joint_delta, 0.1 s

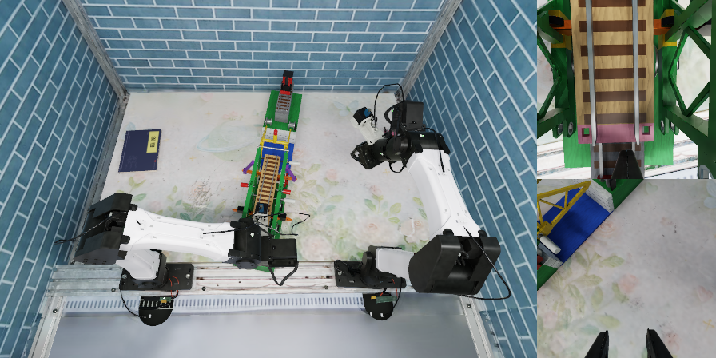R joints -3 69 63 -53 -19 -28, 301 -267 210, 50 30 -81, 50 -87 -1, 30. L joints -90 90 64 -59 -21 -78, 58 20 112, 36 -9 -93, -20 -98 2, 0. Camera -171 13 890, 49 -3 -87, -1 -100 2

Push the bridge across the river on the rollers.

R500500500500500500501 L499494494492489501500
